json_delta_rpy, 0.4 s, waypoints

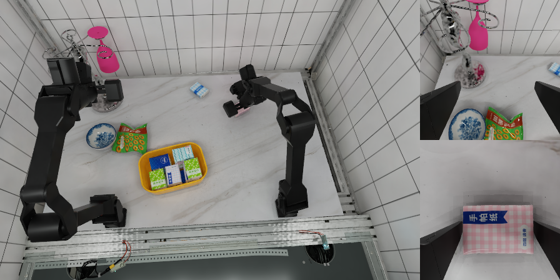R 448 -191 21, 31 15 -94, 44 -90 1, 82. L 351 306 306, 79 1 -62, 1 -100 -1, 86. Camera -169 -16 893, 47 -3 -88, -6 -100 0

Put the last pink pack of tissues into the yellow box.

{"right": {"position": {"x": -0.2, "y": 0.4, "z": -1.1}, "rotation": {"roll": 0.0, "pitch": 0.0, "yaw": 0.4}, "grip": 0.78}, "left": {"position": {"x": -0.1, "y": 0.0, "z": 0.2}}}
